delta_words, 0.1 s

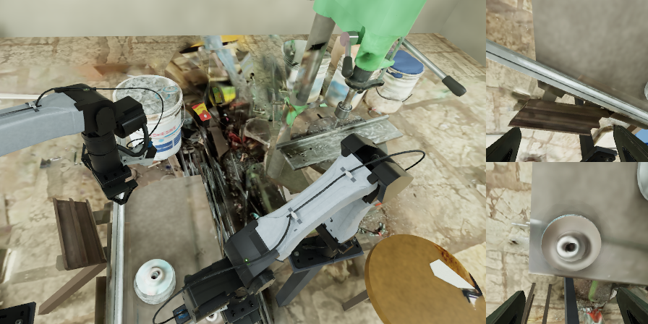R 48 669 174, -8 100 0, -47 -4 88, 89. L -237 608 404, -3 100 -4, 66 -1 -75, 92. Camera 739, 10 76 65, 99 -13 0

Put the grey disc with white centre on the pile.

R left 20 down 12 near 6 tipnear 2 cw 13 tipright 4 close 1 L left 6 up 2 away 18 tipaway 2 tipright 1 open 1
